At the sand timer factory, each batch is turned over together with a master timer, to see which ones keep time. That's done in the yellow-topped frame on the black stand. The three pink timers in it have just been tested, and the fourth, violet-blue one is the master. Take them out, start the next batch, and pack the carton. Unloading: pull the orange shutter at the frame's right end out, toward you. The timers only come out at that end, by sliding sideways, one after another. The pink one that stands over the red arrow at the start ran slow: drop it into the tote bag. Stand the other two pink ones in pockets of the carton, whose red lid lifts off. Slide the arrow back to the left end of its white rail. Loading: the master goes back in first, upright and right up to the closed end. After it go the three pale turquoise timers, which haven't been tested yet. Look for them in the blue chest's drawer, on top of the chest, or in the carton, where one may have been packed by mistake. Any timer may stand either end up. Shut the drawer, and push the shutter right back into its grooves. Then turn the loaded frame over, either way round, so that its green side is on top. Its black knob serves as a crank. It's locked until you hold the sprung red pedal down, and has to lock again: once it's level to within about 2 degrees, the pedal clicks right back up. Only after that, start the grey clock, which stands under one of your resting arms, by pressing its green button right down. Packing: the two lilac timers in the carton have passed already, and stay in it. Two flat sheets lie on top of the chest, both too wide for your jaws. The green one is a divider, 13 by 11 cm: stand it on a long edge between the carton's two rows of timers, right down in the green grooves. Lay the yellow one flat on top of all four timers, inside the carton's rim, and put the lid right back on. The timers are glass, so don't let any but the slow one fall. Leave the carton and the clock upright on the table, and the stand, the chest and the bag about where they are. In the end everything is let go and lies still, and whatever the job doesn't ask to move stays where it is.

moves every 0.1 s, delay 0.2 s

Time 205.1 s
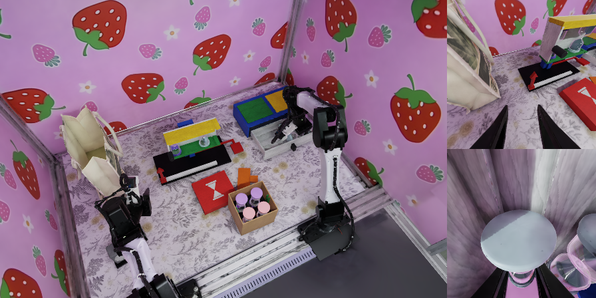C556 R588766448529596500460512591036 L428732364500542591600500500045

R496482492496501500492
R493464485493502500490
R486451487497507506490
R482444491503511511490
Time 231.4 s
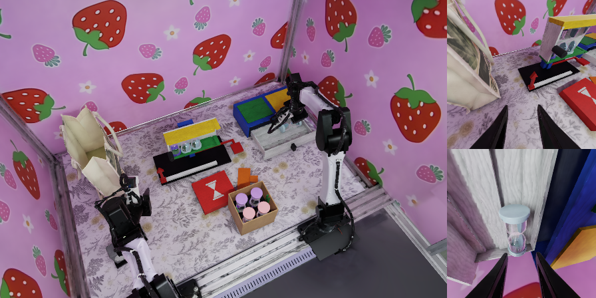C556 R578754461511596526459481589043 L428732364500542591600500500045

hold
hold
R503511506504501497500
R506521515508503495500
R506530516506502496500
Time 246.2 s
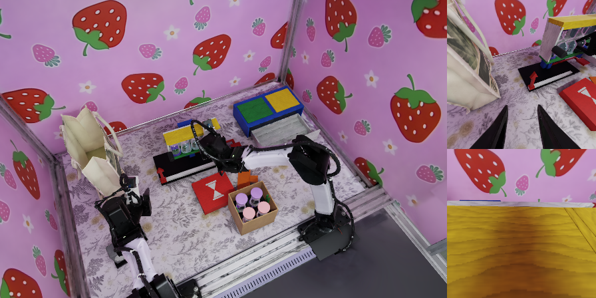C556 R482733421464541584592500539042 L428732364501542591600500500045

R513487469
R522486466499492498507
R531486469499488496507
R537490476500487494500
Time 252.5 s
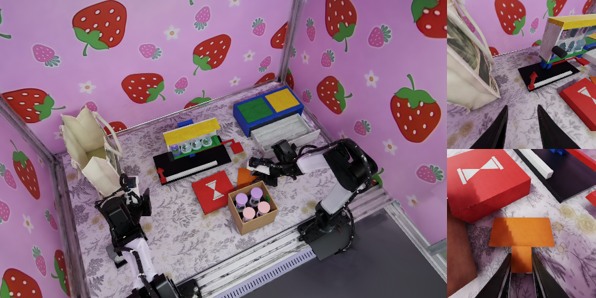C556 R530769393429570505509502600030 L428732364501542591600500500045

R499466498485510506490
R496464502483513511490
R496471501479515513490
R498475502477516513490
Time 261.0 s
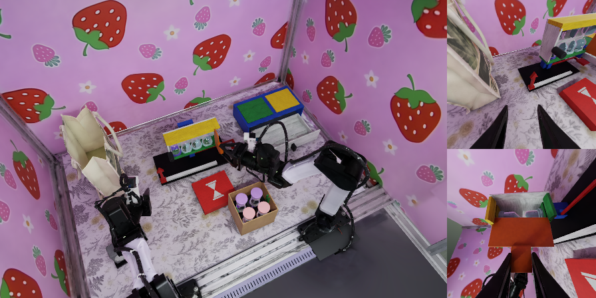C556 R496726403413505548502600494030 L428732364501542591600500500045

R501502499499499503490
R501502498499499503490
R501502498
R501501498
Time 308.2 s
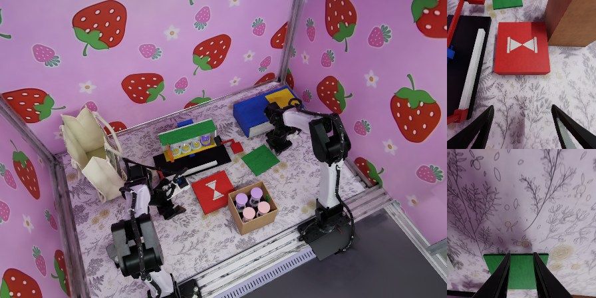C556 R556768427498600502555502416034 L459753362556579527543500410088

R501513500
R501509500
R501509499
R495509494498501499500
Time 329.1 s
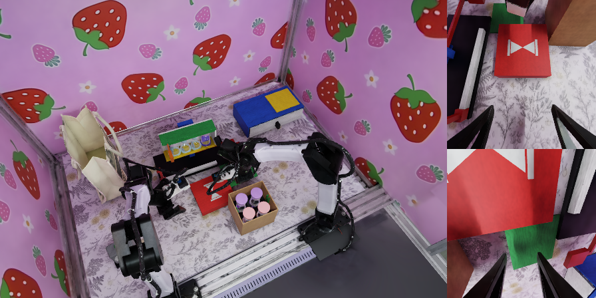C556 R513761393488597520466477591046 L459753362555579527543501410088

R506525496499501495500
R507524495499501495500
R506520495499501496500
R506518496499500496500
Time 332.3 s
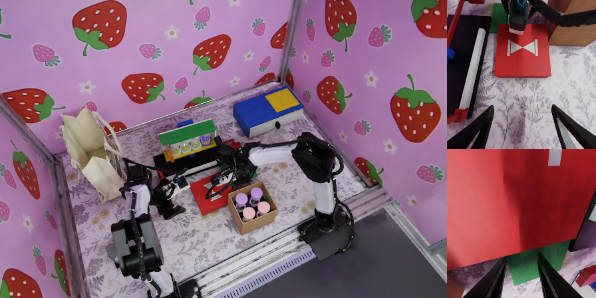C556 R513769393491598520465478591046 L459753362555579527543501410088

R492496510503501503500
R492495510503501503500
R492494510504501503500
R492492510504501503500
R492490510504501503500
R492488511504501503500
R492486511505501503500
R492484511505501503500
R492481511505501503500
R492479513506502504500
R492477513506502504500
R492474514507502505500
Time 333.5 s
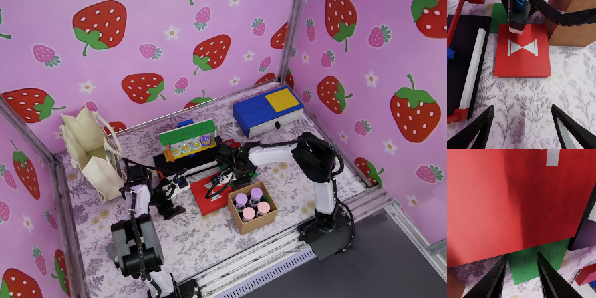C556 R513769393492598520465478591046 L459753362555579527543501410088

R492471514507501505500
R491470515508501506500
R491467516509501506500
R490467516510501506500
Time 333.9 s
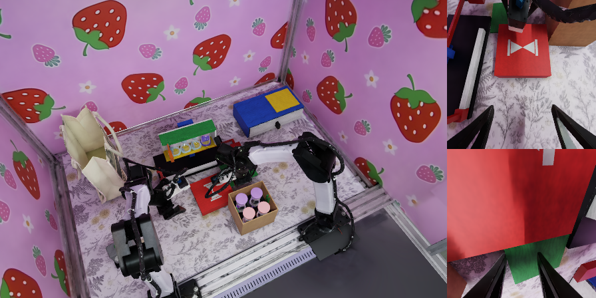C556 R513767393493598520465479591046 L459753362555579527543501410088

R490466517510501506500
R490466518510501507500
R490466519510502507500
R490466518510501507500
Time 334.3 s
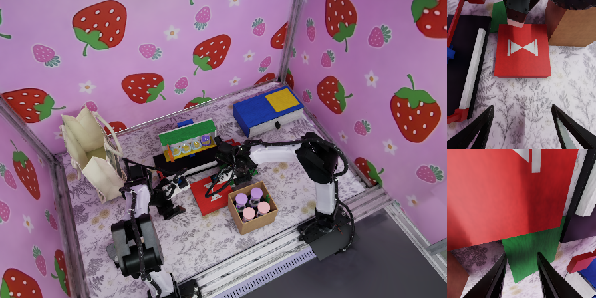C556 R513764393492597522465476591046 L459753362555579527543501410088

R490467519510501506500
R490468520510501506500
R491471519509501506500
R491474518509501506500
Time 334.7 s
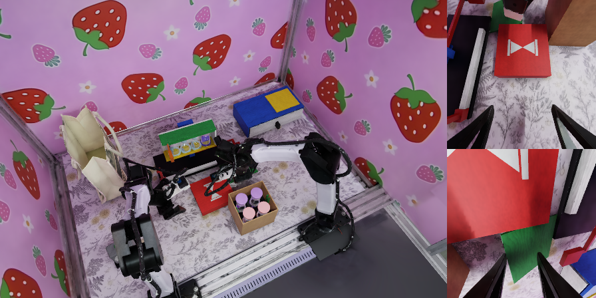C556 R512761394491597524465474590046 L459753362555579527543501410088

R491476517509501506500
R492477517509501505500
R492477517509501505500
R492477517509501505500
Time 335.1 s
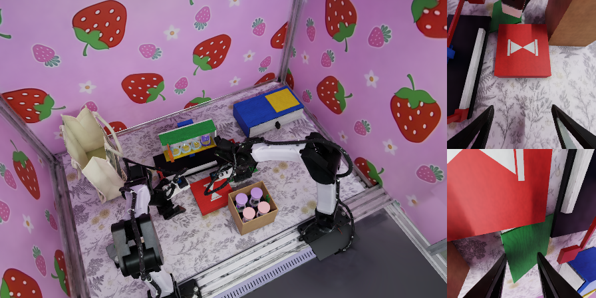C556 R512760394491596525466474590046 L459753362555579527543501410088

R492479516508501505500
R493486514506501504500
R495495511504501503500
R498502507
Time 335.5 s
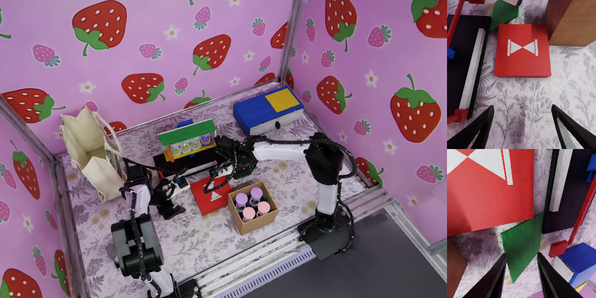C556 R511754396488595529466468589046 L459753362555579527543501410088

R499504506
R499504506
R499504505
R499504505
R500504505
R500504505
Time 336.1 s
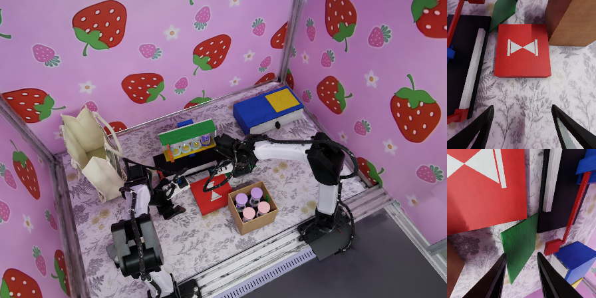C556 R510753397487594531467467588046 L459753362555579527543501410088

R499504505
R499504505
R500504505
R498502506504501501500
R496500506506501502500
R497499507508501503500
R497499507509501503500
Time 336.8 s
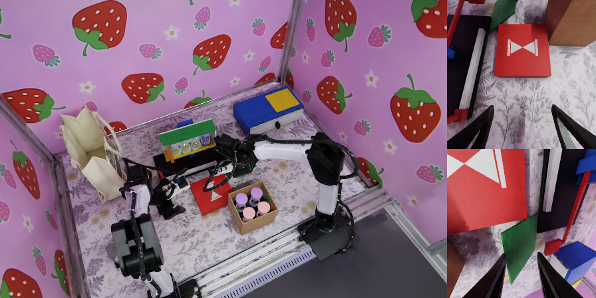C556 R510753397487594531467467588046 L459753362555579527543501410088

R497500507509502503500
R498501506508502503500
R498502504508501503500
R501505499505500502500
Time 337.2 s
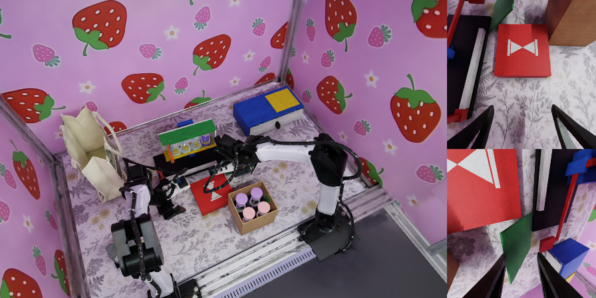C556 R509750399484591538468459585046 L459753362555579527543501410088

R504505489500498500500
R505504485498497499500
R505503484498497499500
R506505483497496498500
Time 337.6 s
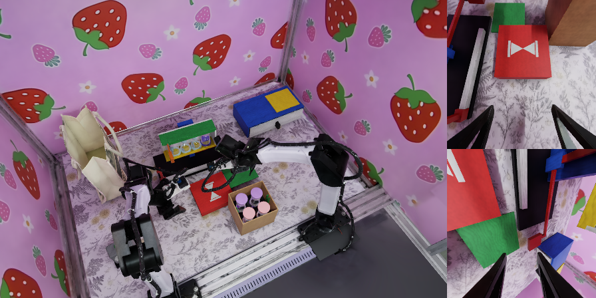C556 R508749405482584551474446580046 L459753362555579527543501410088

R506507481497496498500
R505507480497495498500
R504508480497495498500
R503507481497495498500
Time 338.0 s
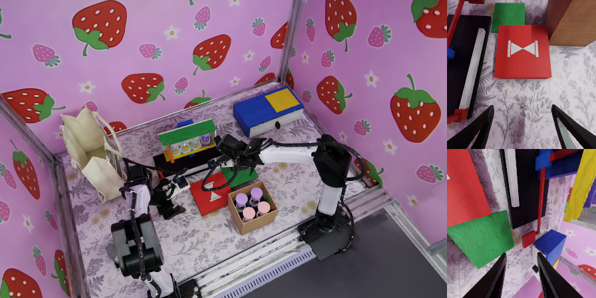C556 R509746406481581556476441577046 L459753362555579527543501410088

R503508482498495498500
R503508482498495498500
R503509481498494498500
R502508482498494498500
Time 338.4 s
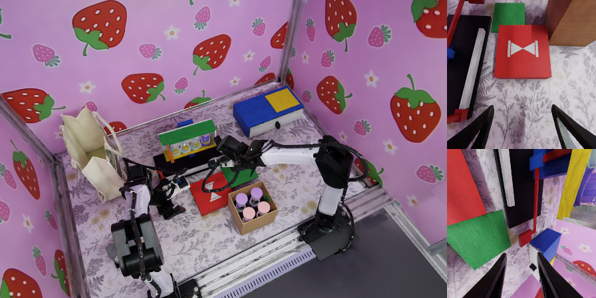C556 R509745407480577560477437574046 L459753362555579527543501410088

R502508482498494498500
R502508483498494498500
R502509483498494498500
R501510484498494498500
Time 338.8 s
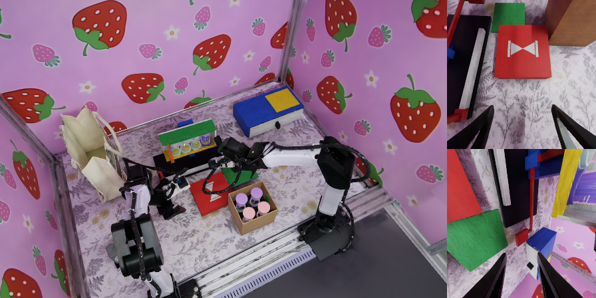C556 R509744408479574564478432570046 L459753362555579527543501410088

R500510483498494498500
R500510483499494499500
R500509483500494499500
R500509484500494499500
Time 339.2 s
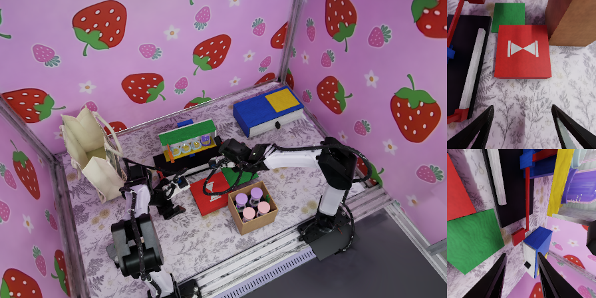C556 R509743409478570568478428566046 L459753362555579527543501410088

R499508485501494500500
R498508485501494500500
R498508485501494500500
R496508486501494500500
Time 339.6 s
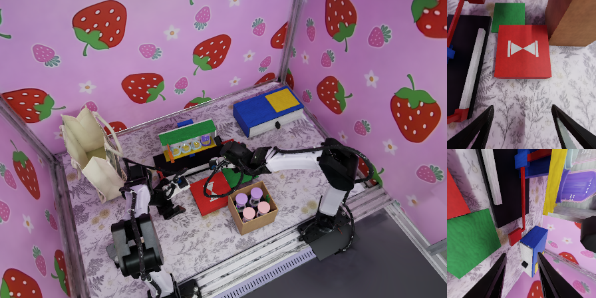C556 R509742409477564573479423561046 L459753362555579527543501410088

R497508486502494500500
R497509487502493500500
R497509486502493500500
R496508486502493501500
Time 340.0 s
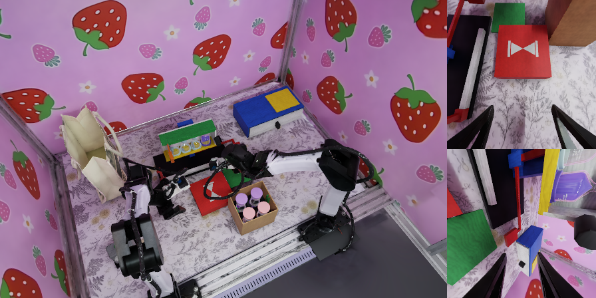C556 R509741410475558577481419555046 L459753362555579527543501410088

R495508486502493501500
R495508486503493501500
R494508486503493501500
R494509486503493501500
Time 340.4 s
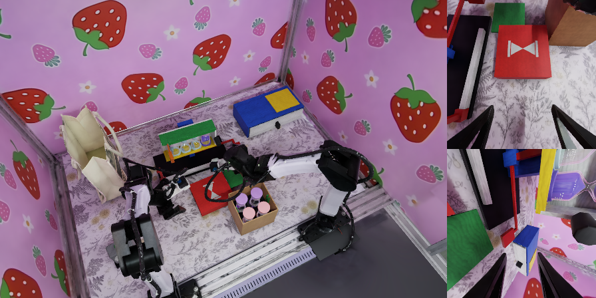C556 R509741410474552581483414549046 L459753362555579527543501410088

R494509486501493500500
R495510486498494499500
R495511485496494498500
R495513484495493497500
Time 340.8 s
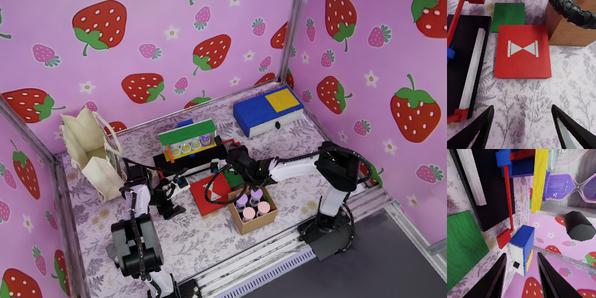C556 R509740411472545585485411542046 L459753362555579527543501410088

R495514484495493497500
R497514486495493497500
R498512490495495497500
R499507494497497498500
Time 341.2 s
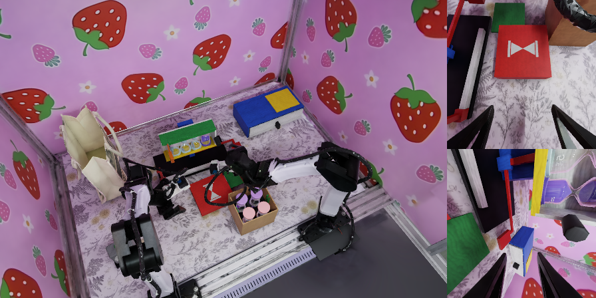C556 R508741409470545584484411542046 L459753362555579527543501410088

R499503497
R500501498
hold
hold
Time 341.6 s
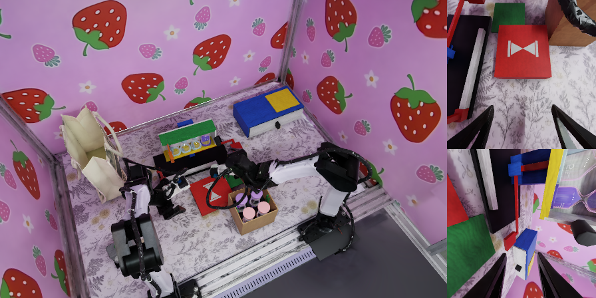C556 R507743407468548582481412544046 L459753362555579527543501410088

hold
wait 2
R508512493493500496492
R515523485486500493492
R515523484486500493492
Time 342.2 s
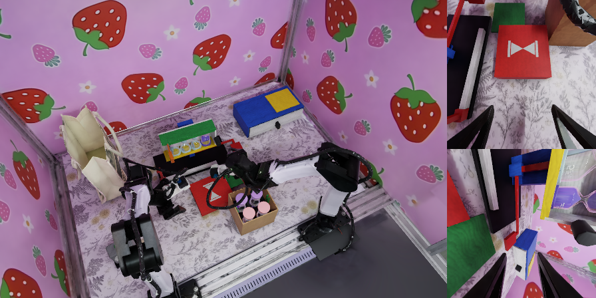C556 R507743407468549581480413545045 L459753362555579527543501410088

R514521483482500492500
R513519481478501491500
R511515481474501490500
R510511481472501491500
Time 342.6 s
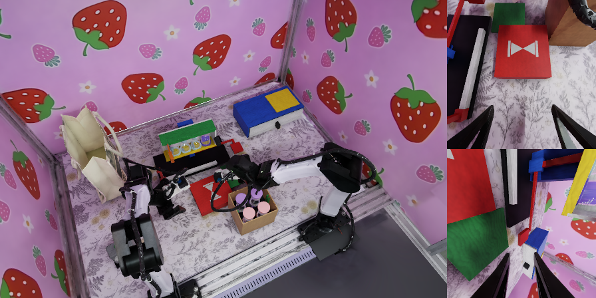C556 R512750402472562574474421556036 L459753362555579527543501410088

R512514480471501490500
R517519480469502488500
R517521480468501487500
R515523480468501486500
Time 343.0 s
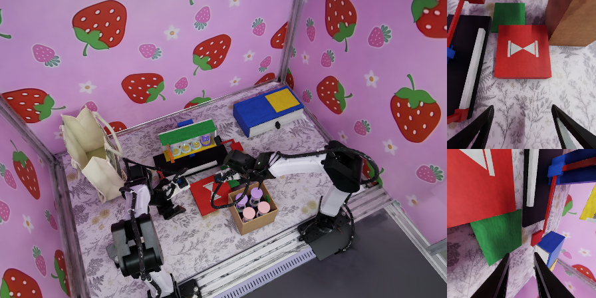C556 R513750397476579557469439573036 L459753362555579527543501410088

R512526483470501488500
R508527485473501489500
R507531489480501492500
R506530492486501494500
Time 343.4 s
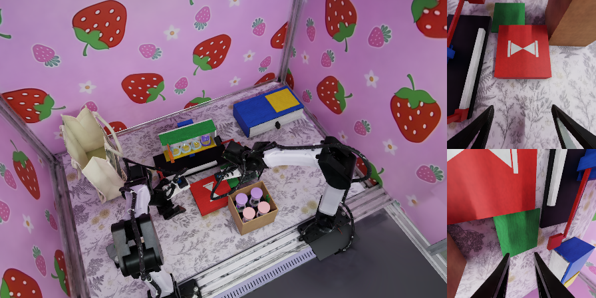C556 R515754394485593534466463586036 L459753362555579527543501410088

R505527494491501495500
R505525495493501496500
R506525496494501496500
R506524497495501496500
